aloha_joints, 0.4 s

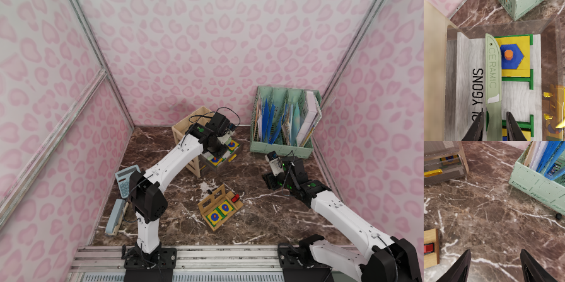R joints 20 63 41 -23 0 -6, 301 -198 153, 67 24 -71, 40 -91 7, 63. L joints -37 110 112 -63 -5 9, 381 30 229, 43 -22 -88, -68 -72 -15, 28. Camera -117 55 887, 64 1 -77, 0 -100 -1
[-0.651, 1.922, 1.951, -1.099, -0.088, 0.162, 0.29, 0.354, 1.097, 0.707, -0.397, 0.007, -0.101, 0.66]

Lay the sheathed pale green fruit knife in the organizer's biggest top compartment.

[-0.648, 1.914, 1.891, -1.039, -0.092, 0.158, 0.30, 0.354, 1.097, 0.707, -0.397, 0.007, -0.101, 0.67]
